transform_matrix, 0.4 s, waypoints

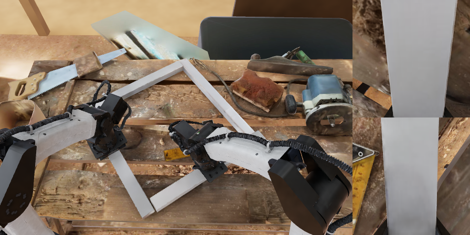R 263 -115 29, 17 -23 -96, -83 -56 -1, 40. L 314 210 33, 14 8 -99, 57 -82 1, 40. Camera -35 -11 784, 54 1 -84, 2 -100 0
right matrix: 0.533 -0.830 0.167 0.263 -0.797 -0.558 -0.230 -0.115 0.284 -0.010 -0.959 0.029; gripper: 0.040
left matrix: 0.811 0.567 0.144 0.314 0.562 -0.823 0.082 0.210 0.165 0.014 -0.986 0.033; gripper: 0.040

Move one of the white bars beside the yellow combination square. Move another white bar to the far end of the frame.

right matrix: 0.531 -0.833 0.153 0.262 -0.798 -0.553 -0.240 -0.109 0.285 0.005 -0.958 0.021; gripper: 0.000
left matrix: 0.821 0.559 0.117 0.317 0.553 -0.829 0.085 0.210 0.145 -0.005 -0.989 0.023; gripper: 0.000
